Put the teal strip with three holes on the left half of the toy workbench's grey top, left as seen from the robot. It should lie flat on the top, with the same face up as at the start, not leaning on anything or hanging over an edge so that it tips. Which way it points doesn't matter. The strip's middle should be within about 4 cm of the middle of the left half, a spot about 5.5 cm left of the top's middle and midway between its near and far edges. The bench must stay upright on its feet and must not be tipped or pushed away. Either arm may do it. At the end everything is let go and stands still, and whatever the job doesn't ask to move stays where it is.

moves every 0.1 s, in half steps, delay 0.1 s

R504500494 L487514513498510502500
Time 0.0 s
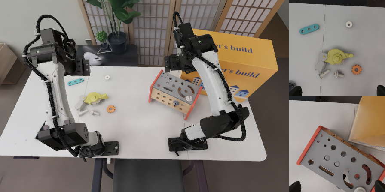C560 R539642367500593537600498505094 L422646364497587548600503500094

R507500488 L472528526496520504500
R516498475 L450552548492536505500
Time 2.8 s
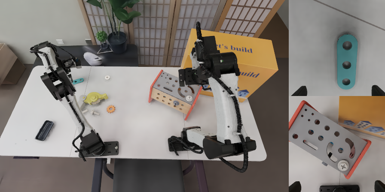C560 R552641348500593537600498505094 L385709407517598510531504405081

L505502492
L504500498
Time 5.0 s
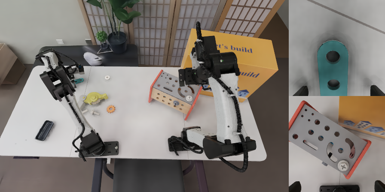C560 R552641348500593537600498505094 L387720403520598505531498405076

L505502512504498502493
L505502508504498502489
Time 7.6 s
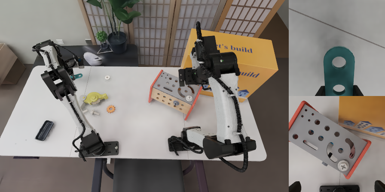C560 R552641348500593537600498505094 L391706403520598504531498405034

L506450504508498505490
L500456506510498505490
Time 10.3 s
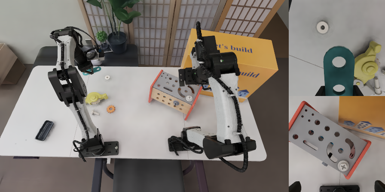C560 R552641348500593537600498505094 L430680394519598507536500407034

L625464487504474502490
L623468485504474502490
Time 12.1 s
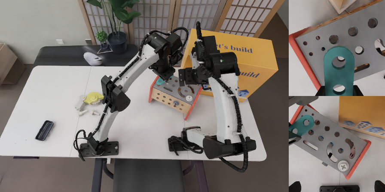C560 R552641348500593537600498505094 L525670371520597511559497419034

L520540532505490510490
L510534529505492510490
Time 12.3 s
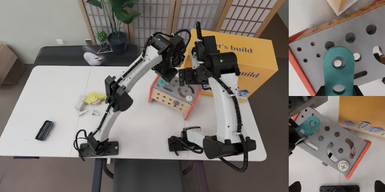C560 R552641348500593537600498505094 L528672372520597511560497420034

L498530520505494512490
L497528516503494512490
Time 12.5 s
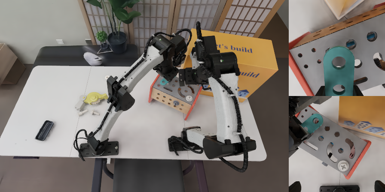C560 R552641348500593537600498505094 L529672373520597512561497421034

L497528516503496512490
L497528516503496512490
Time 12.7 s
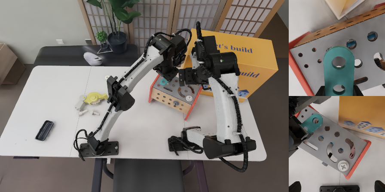C560 R552641348500593537600498505094 L529672373520597512561498421034

L495528512503496512490
L494520506501498510490
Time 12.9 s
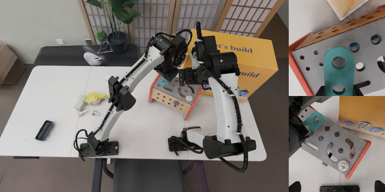C560 R552641348500593537600498505094 L529674375518598513562500421034

L494510502
L496506500
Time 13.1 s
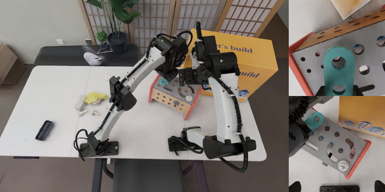C560 R552641348500593537600498505094 L529675375515598515562502422034

L496506500
L498506498
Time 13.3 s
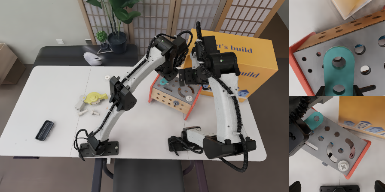C560 R552641348500593537600498505094 L528675375515598515562503422034

L498506498
L498506498
L498504498
L498504498
L498504498
L498504498
hold
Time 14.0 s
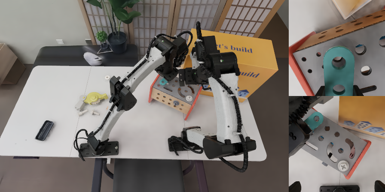C560 R552641348500593537600498505094 L528676375514598515562503422034

hold
hold
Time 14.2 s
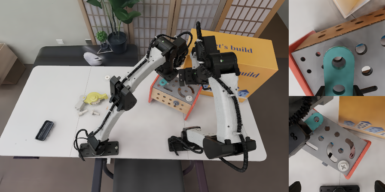C560 R552641348500593537600498505094 L528676375514598514562503422034

hold
L502508500
L502520500
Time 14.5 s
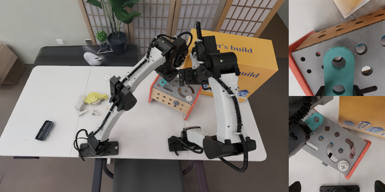C560 R552641348500593537600498505094 L528677375513598514562503422034

L504518502
L515494511509500487490
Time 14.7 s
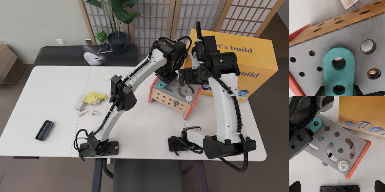C560 R552641348500593537600498505094 L526681374509599510562502422034

L515492511509500487490
L515494511507500488490
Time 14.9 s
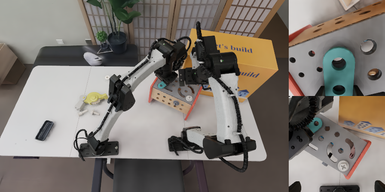C560 R552641348500593537600498505094 L526681374510599511562502422034

L515494511507500490490
L515494511507500490490
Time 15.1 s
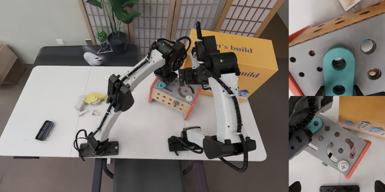C560 R552641348500593537600498505094 L526681374511599511562502422034

L515494513507500490490
L515494511507500490490
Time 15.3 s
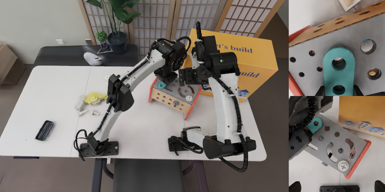C560 R552641348500593537600498505094 L526681374511599512562502422034

L515494511507500490522
L515494511507500490522
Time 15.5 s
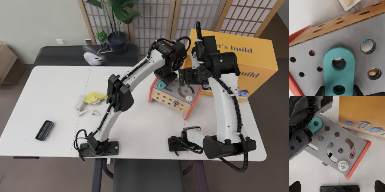C560 R552641348500593537600498505094 L526681374511599512562502422035

L515494511505500490520
L517494509505500490500
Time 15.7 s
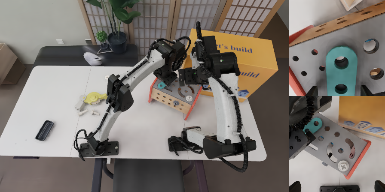C560 R552641348500593537600498505094 L526681374510599513562504422054

L517494509505500490500
L517494509505500492500
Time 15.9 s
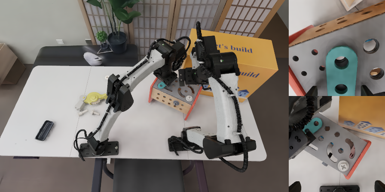C560 R552641348500593537600498505094 L526681374510599513562504422054

L516480507503500492505
L514466507503500492505
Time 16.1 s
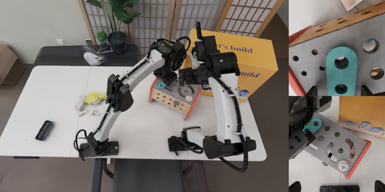C560 R552641348500593537600498505094 L526681374510599513562503422055

L508438501509500487511
L493418491511500485509
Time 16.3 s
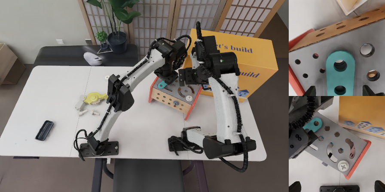C560 R552641348500593537600498505094 L527679375513598514562503422061

L470406472513500483513
L455382458518500479509
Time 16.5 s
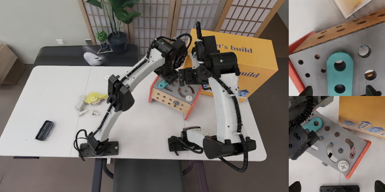C560 R552641348500593537600498505094 L527678375514598515562503422069

L451378456522500474509
L464386467526500468500
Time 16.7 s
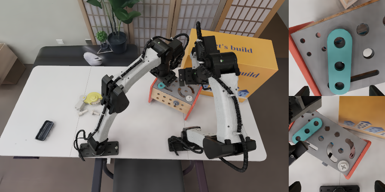C560 R552641348500593537600498505094 L522673370514598515562503422076

L485422485522500474500
L504450502515500481500
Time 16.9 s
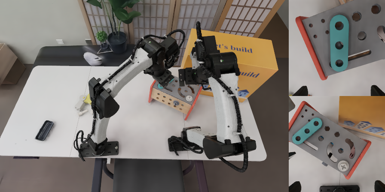C560 R552641348500593537600498505094 L518665366519596520563503422079

L517464513513500485500
L513472511509500489500
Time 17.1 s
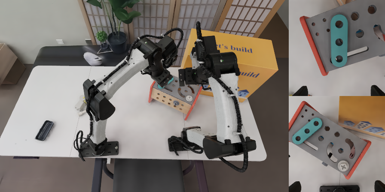C560 R552641348500593537600498505094 L517663366522595522563503422079

L511472509509500489500
L510474507509500489500
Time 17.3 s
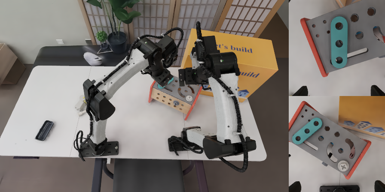C560 R552641348500593537600498505094 L518663366522595522563503422079

L510474507507500490500
L506476502507500492500
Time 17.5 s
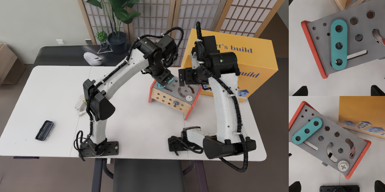C560 R552641348500593537600498505094 L519663367524594523563503422079

L502478500504500494500
L500478500504500494500
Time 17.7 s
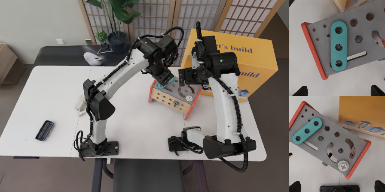C560 R552641348500593537600498505094 L519663367524594524563503422079

L500480500504500494500
L500484500
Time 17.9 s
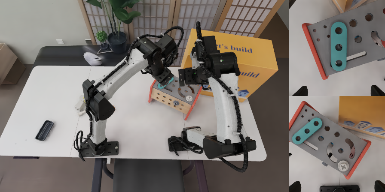C560 R552641348500593537600498505094 L519662367525594524563503422079

L502490502
hold
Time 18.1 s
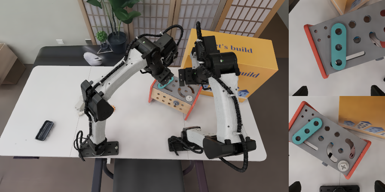C560 R552641348500593537600498505094 L519660367527593525563503422079

hold
L500504502
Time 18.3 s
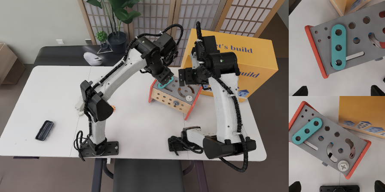C560 R552641348500593537600498505094 L519659367527593526563503422079

L500506502
L500506502
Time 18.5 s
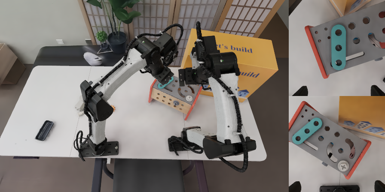C560 R552641348500593537600498505094 L519659367527593526563503422079

L500506500
L500506500
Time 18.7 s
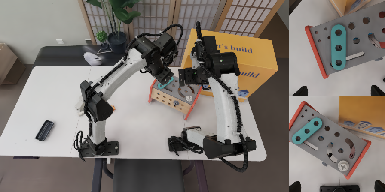C560 R552641348500593537600498505094 L519659367527593526563503422079

L500506500
L500506500
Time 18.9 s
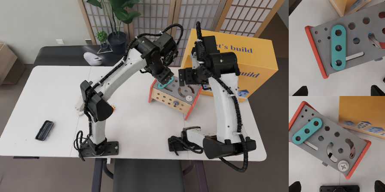C560 R552641348500593537600498505094 L519659367527593526563503422079

L500506500
L500506500
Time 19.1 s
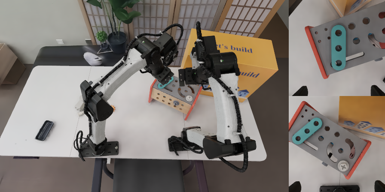C560 R552641348500593537600498505094 L519659367528593526563503422079

L500506500
L500506500
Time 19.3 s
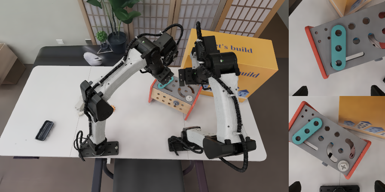C560 R552641348500593537600498505094 L519659367528593526563503422079

L500506500
L500506500
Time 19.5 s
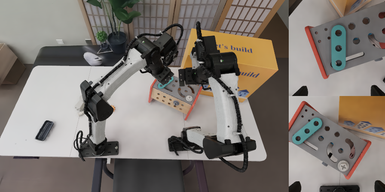C560 R552641348500593537600498505094 L519659367528593526563503422079

L500506500
L500506500
L500506500
L500506500
L500504500
done
